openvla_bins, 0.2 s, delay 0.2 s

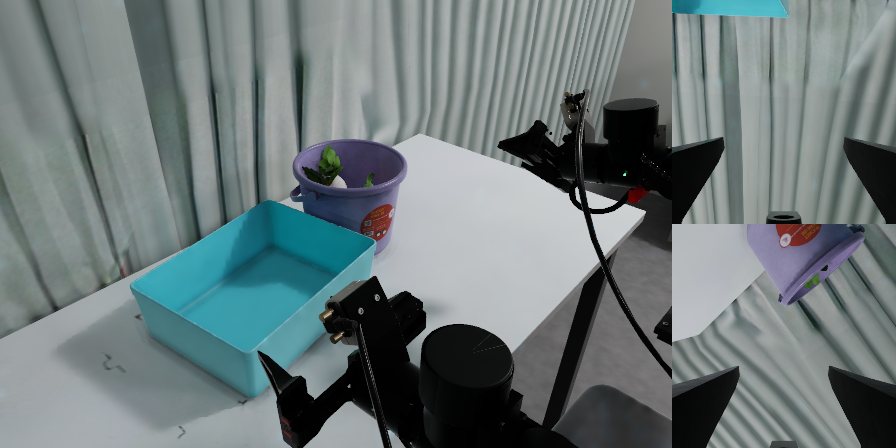R 288 -109 902, -65 -18 74, -68 -30 -67, 78. L -30 106 551, -72 -35 59, -69 44 -58, 96. Camera 648, -1 -84 -54

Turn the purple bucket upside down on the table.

111 121 144 81 120 162 161 128 128 128 128 128 128 254
